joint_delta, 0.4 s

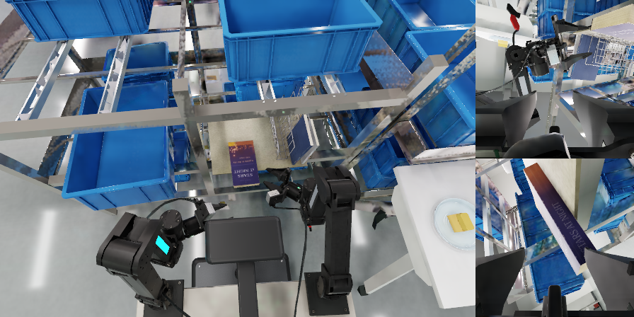R joints 2 144 37 87 -48 -81, 388 -118 17, 61 76 -24, -46 9 -88, 66. L joints -15 109 8 80 51 9, 238 45 114, 36 -92 -17, 91 39 -14, 46. Camera 71 20 979, 38 -2 -92, -5 -100 0

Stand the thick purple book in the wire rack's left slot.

R469576560560396353501 L500500500500500500501
